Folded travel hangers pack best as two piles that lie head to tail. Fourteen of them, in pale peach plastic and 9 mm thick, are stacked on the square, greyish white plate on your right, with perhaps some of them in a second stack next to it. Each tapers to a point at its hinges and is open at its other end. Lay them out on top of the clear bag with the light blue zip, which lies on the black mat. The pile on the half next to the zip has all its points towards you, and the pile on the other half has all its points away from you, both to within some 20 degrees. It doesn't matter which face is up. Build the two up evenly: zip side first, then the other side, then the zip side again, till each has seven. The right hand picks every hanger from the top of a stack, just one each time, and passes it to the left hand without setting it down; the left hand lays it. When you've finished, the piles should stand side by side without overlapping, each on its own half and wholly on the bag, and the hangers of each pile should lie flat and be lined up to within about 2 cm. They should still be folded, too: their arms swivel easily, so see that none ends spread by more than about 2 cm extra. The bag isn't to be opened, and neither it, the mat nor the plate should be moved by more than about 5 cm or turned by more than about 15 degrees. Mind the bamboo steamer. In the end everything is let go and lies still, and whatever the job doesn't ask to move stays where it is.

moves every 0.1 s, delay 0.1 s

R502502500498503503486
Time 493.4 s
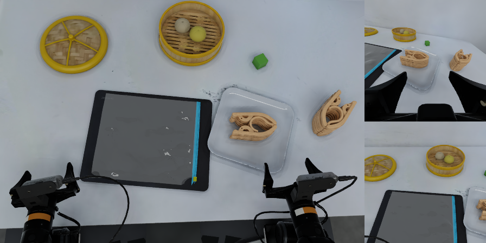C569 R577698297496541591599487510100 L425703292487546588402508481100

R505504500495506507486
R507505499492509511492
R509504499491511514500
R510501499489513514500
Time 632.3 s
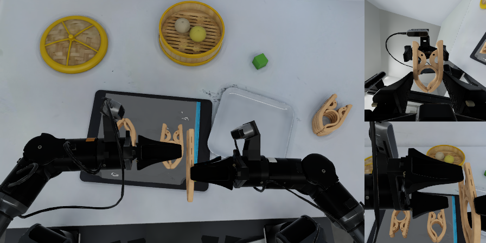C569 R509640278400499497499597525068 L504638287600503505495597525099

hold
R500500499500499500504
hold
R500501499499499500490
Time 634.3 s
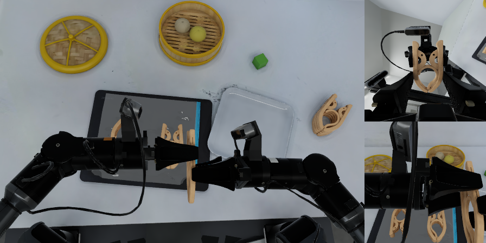C569 R509639278400498496497597526068 L512637287600504503495596526063

L500499503500499500495
R499501500500500499490 L500499503500499500495
R500502500500500499518 L500499503500499500505
R500501500500500499518 L500499503
R504501500500500499512 L496500502
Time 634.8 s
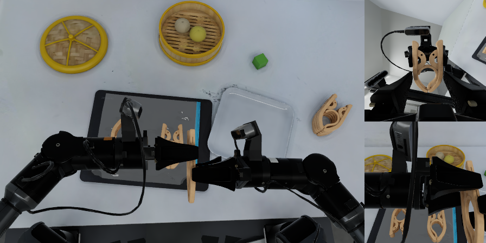C569 R509639278400498496497597526079 L512637287600504503495596527063

R508501500 L491502501
R519509506499505496500 L487505501499500502500
R527516510497509493500 L484509498498501504500
R522514507497507494500 L487509494498502504500
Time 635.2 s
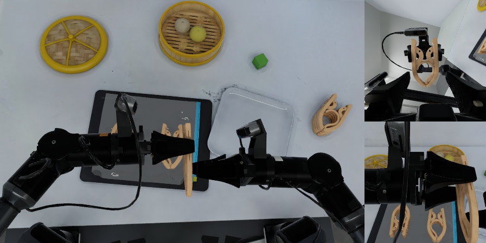C569 R513641280400500500500597524085 L509637290600504506495596526063

R516519511496507492500 L488513495498502506500
R514524517496508489500 L489517497497502508500
R514527522496509488500 L489519497497503509500
R515529525495508488500 L489520499497502510500
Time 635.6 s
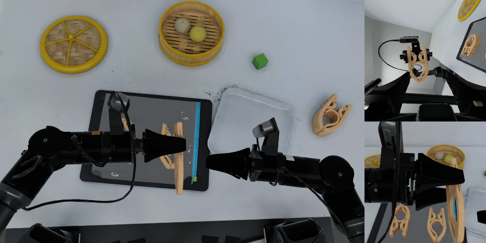C569 R519647285401510510512597520085 L506640291599510506489597524063

R515529527495508488500 L490520500497502510500
R516530529494508488500 L491521502496502511500
R512522522495506491500 L493517501497502508500
R515520523496506490500 L494518503496502509500
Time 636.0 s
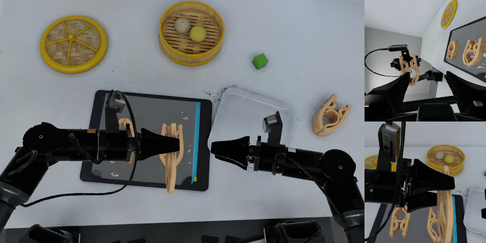C569 R523657293404524517526596512085 L502645292598519505480596521063

R519521526496506489500 L494519504496501511500
R523525530495507487500 L493522506496501513500
R517519522496505490500 L494518503496501511500
R519518520495505490500 L495519504496501511500
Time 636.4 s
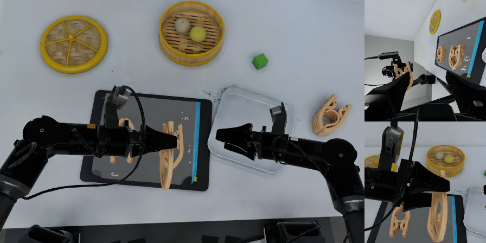C569 R529664302409536522538592505085 L501650295595530504470594518063

R524519523495506489500 L495521506496501513500
R529522527494507488500 L494524508496501515500
R522517520496505491500 L495519505496501512500
R524516518495505490500 L495520505496501512500
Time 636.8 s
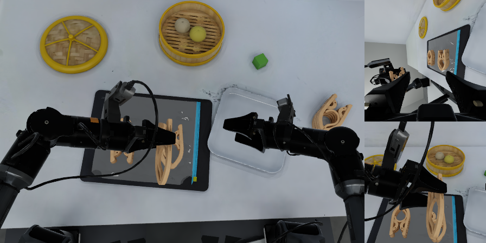C569 R536671309415547525548588496085 L499655298591541503459590515063

R529517520495506489500 L496521506496501513500
R535520523494507487500 L496524508496500516500
R527515517495505490500 L497519505497501513500
R528514515495505490500 L498520506497500513500
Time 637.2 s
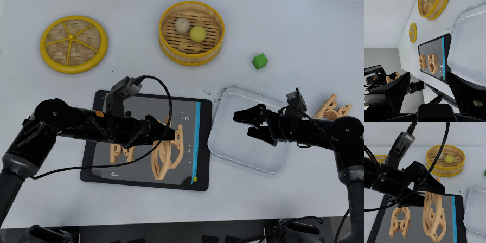C569 R545677315423558526557581488085 L498661301585553502447584511063

R532515516494506489500 L499521507497500514500
R538518519493506487500 L499524509497500516500
R529514514495505490500 L498519507497500513500
R531513513495505490500 L499520508498499514500
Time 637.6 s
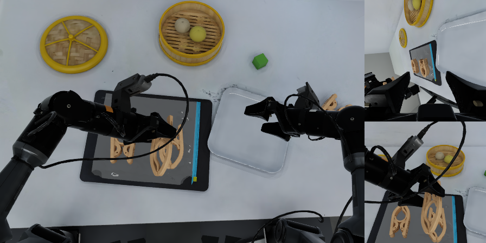C569 R554682321432568526565573479085 L498667304577564500436576509063

R535513513494506489500 L500522509498499515500
R542515516493507487500 L500525510498499517500
R532512512494505490500 L499520509499499513500
R533512510494505490500 L500520509500499513500
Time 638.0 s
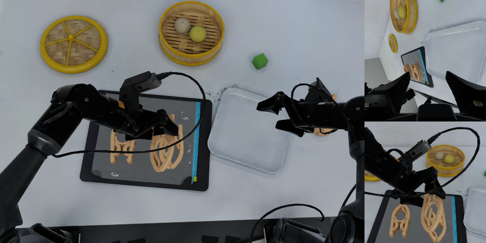C569 R564686325442577525572563471085 L498673307566575498425566506063

R536512510494505489500 L501521510500499514500
R543514512493506487500 L502524511500499517500
R533511509495505490500 L501520509500498513500
R534511508494505490500 L501521508501498514500
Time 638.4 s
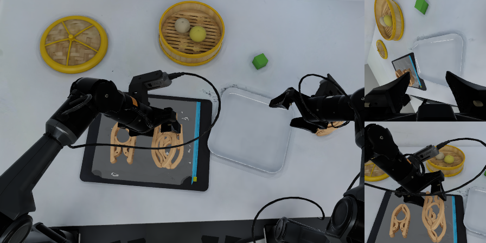C569 R575690328452585522577553463085 L499679311555584498417555505063

R538511508494506489500 L501522508501499515500
R544512510493507487500 L502525510502498517500
R535510507494505490500 L500520508501498513500
R536510506494505490500 L500520506501498513500
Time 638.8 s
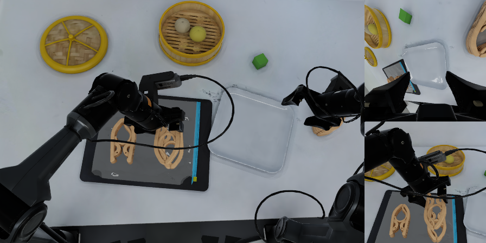C569 R586694331463591518580541456085 L501686314542591499409542504063

R539511506494506489500 L500521506502499514500
R544512507493506487500 L501525507502499517500
R535509505494505489500 L499520505501499514500
R536509504494505489500 L499520504501499513500
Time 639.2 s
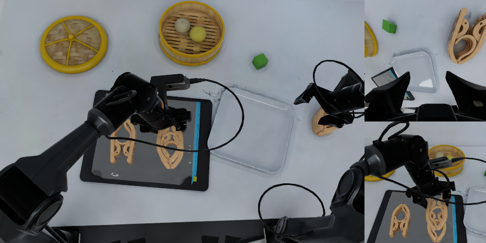C569 R597698333474596512581529449085 L502693317529596500404529504063

R540510504494506489500 L499520504502498513500
R544511504493506488500 L500522504502498514500
R536509503494505490500 L498517503502499512500
R531508502495505490500 L497515502501499511500
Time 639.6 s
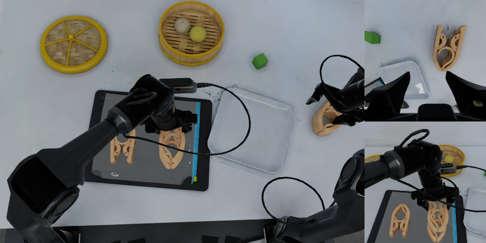C569 R609702335485599507581516444085 L503700318517599501401517502063

R527507501495505491500 L497514502501499510500
R526507501495504491500 L498513502501499509500
R523505501496504492500 L497512501501500508500
R520504501497503493500 L497509501501500507500
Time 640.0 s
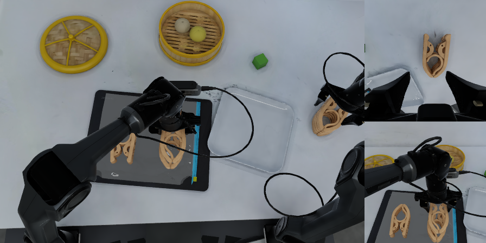C569 R616705335494600501580506440085 L504704319508600501400508502063

R516502501498503495500 L497506500501500506500
R512503501499502496500 L496506500500500505500
R508505501500501497500 L496507499499500505500
R506507501 L496509499499500505500
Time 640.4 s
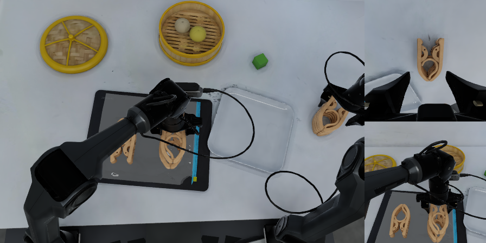C569 R619707335497600498579501438085 L504707319505600500400505502063

R505508501 L496509499499500505500
R505508502 L496507499499500505500
R505505502 L496503499500500504500
R505503502 L496501499
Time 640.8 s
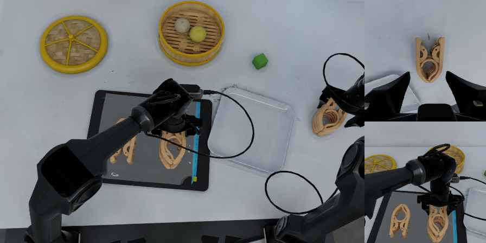C569 R619709335497600497579500438085 L504710319502600498400502501063

R505501502 L496500499
R505501502 L496499499
R505501502 L496499499
R504500501 L497500499
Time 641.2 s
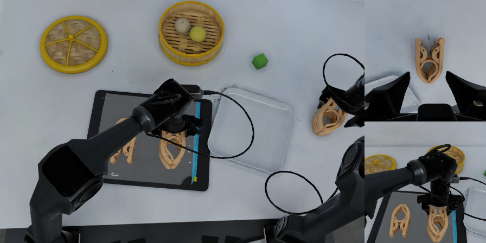C569 R620709335498600498579500438085 L504710319501600498400501502063

R503500501 L497500499
L498500499
hold
hold
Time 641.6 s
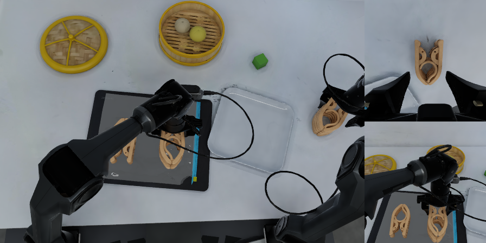C569 R620709335499600498579500438085 L503710319499600499400499502063

hold
hold
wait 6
R501506500 L500504500
R502511500500501500500 L500508500
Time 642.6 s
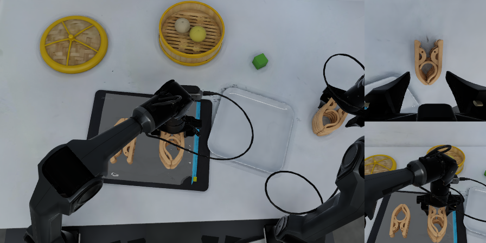C569 R621710335499600498578500438085 L503710319499600498400499502063

R502514500 L500509501
R500514499 L501509502
R499510498 L502508503
R499507498 L502507503
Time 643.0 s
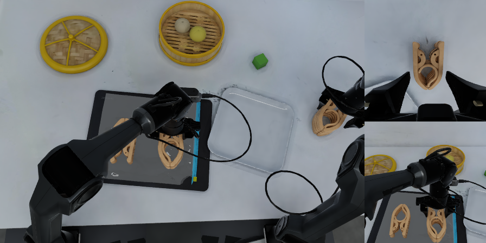C569 R621713336499600498578500437085 L502712318498600497400498502063

R499505499 L502505503
R499504499 L502505503
R499503498500501501476 L502504503500500499537
R499502498500501500476 L502504503500500499537
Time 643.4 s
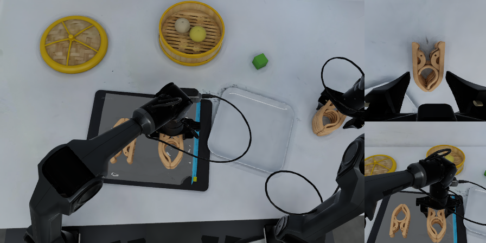C569 R621714336499600499578500437080 L502712318499600498400499502069

R499502498500501500488 L501504502500500499524
R499501498500500501494 L500504501500500500505
R499501499500500501494 L500503501
R499501499499500501494 L499502500
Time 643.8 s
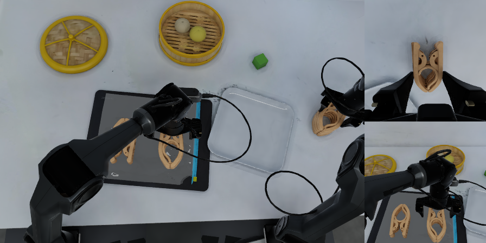C569 R622714336500600499578500437068 L503713319499600498400499502099

R499501499499500501504
R496494499500503502500 L499492501501501498500
R493487499501505503500 L499484501502503495500
R481478497502508506500 L499475501503506492500
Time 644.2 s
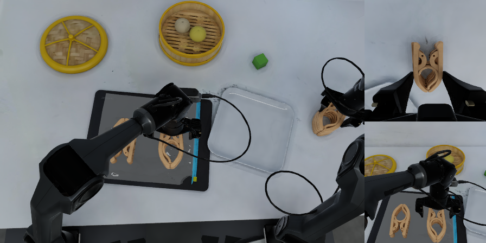C569 R621714336499600499577500436068 L502713319499600498400499502099

R471469496503510508500 L500466501504508488500
R461471494503511510500 L500464500504509487500
R454477492502511512500 L499465499505509487500
R456484492501510511500 L499470499504508488500
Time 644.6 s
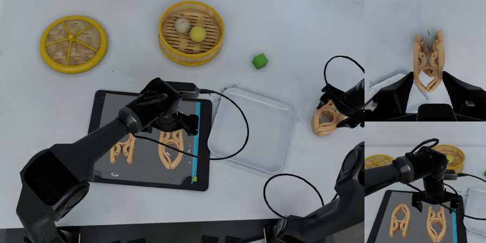C569 R614707334492600502569507428068 L501704320510599502401510510099

R455487492501509511500 L499471498504508488500
R454488492500509512500 L500471498505509488500
R452489491500509513500 L500470497505509487500
R465491494500506509500 L501477497504507490500
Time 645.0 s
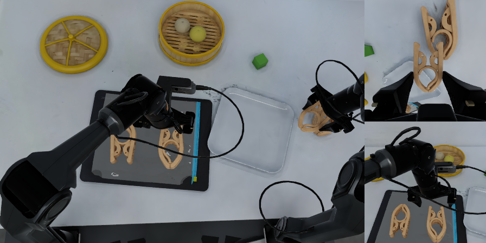C569 R601705330481598504558515420068 L500696319522597505404521519099

R464491494499506510500 L500477497504507490500
R460491493499506511500 L500476496505507490500
R453491491498507513500 L499472495506509488500
R462491493499506510500 L500477496505507490500
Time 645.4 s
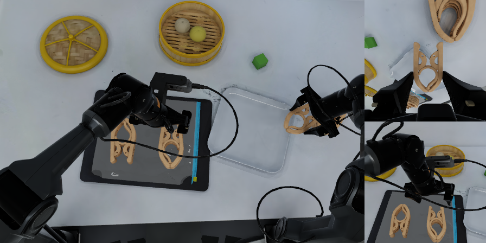C569 R590704328471596504550519415068 L500690319532594507408529528099

R462491493498506511500 L500477495505507489500
R458490492497506512500 L500476494505507488500
R452489491497506514500 L500473493507508487500
R463490493498505511500 L501478494506507490500
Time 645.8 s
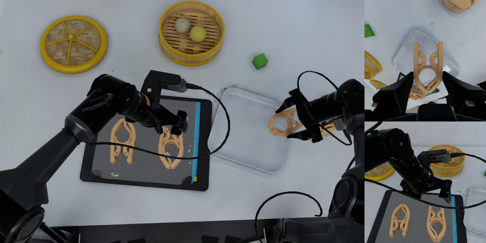C569 R578703325461592504540521411068 L499683317543590508415537536099

R463489492497505511500 L501479493506507490500
R460487492496505512500 L500478492506507488500
R453486490495506514500 L499475490508508486500
R464488493497504511500 L500479493506506489500
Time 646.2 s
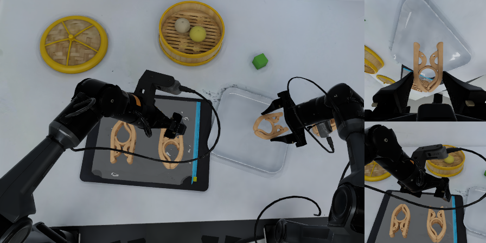C569 R567701322451587503531521407068 L499678315553584509422544545099

R464486492496503512500 L501480492507506489500
R462483491496504513500 L501480490508507489500
R455481488495504515500 L500477487509508487500
R466484490496503511500 L501481491507506490500
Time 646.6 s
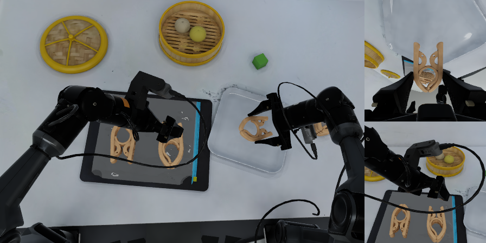C569 R556698319441581502523520405068 L498673312562577511431548553099

R466482490496503511500 L501481490507505489500
R464479489495503512500 L501481488508506488500
R457476486494504515500 L501479485510507487500
R468480490496502512500 L501483489508505490500
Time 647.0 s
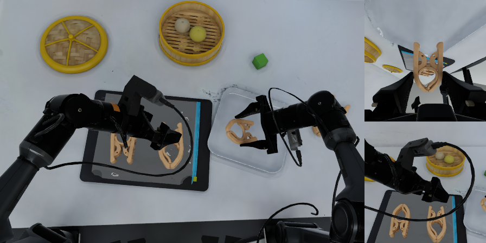C569 R545695316432573501516516403068 L498669309571569512440551561099

R469478489495502512500 L501483489508505490500
R467474488495502513500 L501482486509506489500
R461470484493503515500 L501479483510507487500
R471476487495501511500 L501482487508505490500
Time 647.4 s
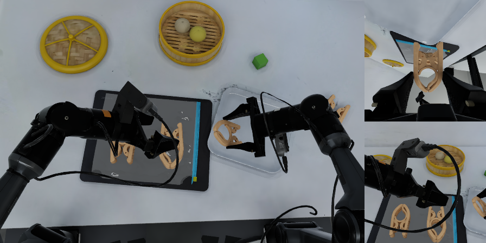C569 R536689313424565500510512401068 L498665305579560513449551569099

R473474486495501512500 L501482486508505490500
R471470484495501513500 L501482483509506489500
R466464481493501516500 L501480479511507487500
R474471485495501512500 L501483484508505490500
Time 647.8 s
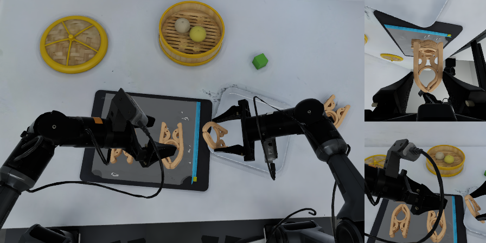C569 R527683309417556499505507400068 L497661301585551515458549576099

R477469485494501512500 L501483483508505490500
R476466482494500513500 L500482480508506490500
R473460480493500516500 L500480476510508488500
R479468484495500513500 L500483481508507490500
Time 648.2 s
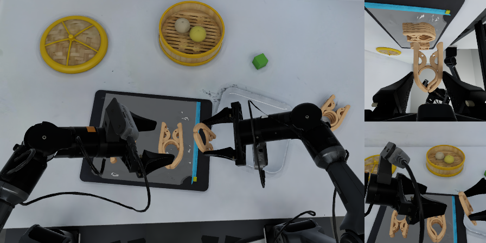C569 R520675304411545498502500400068 L497656297590541515466545582099

R481466483494500513500 L500483481508507490500
R481463481494500514500 L500481479509507489500
R478457478493500516500 L499479475511507487500
R484466483495500512500 L500483480508506490500
